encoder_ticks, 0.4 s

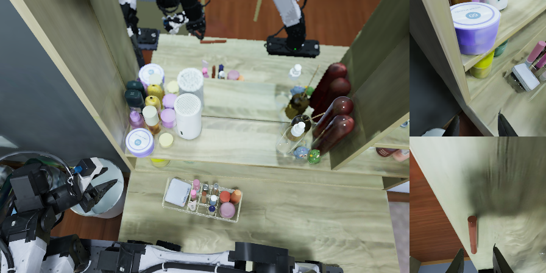R joints 89 124 97 -79 1 8, 5 40 58, 0 -26 -97, 99 -15 4, 29. L joints 17 37 21 -35 51 43, 207 237 141, 62 -62 -48, -71 -71 0, 38. Camera 16 -23 896, 40 2 -92, 8 -100 1
3062,3460,3155,1154,2060,2144,29,2238,2464,2288,1649,2625,2535,38

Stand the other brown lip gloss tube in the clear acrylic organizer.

3065,3461,3141,1158,2040,2149,28,2238,2464,2288,1649,2625,2535,39
